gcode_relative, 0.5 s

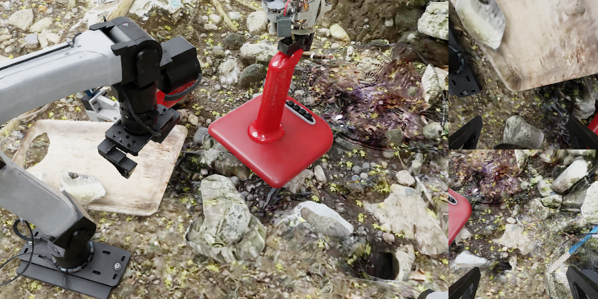R 278 -343 293, 48 2 -88, 1 -100 -1, 95. L 161 212 146, -1 10 -99, 96 -27 -4, 93. Camera -262 -64 779, 59 17 -79, 28 -96 0

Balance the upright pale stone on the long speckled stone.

T2 G91 G1 X-5.1 Y53.8 Z-21.5 A-0.9 B0.4 C12.9 S93.0
